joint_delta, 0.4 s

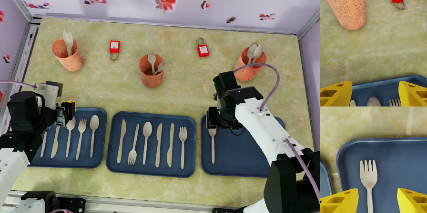R joints 18 101 70 -57 1 14, 305 -220 63, 2 -2 -100, 3 -100 2, 43. L joints 3 66 33 -10 9 8, 326 305 122, 74 -10 -67, -13 -99 1, 50. Camera 57 -23 879, 34 1 -94, 7 -100 1

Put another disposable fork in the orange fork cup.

R513513526467494513499 L500500500500500500501
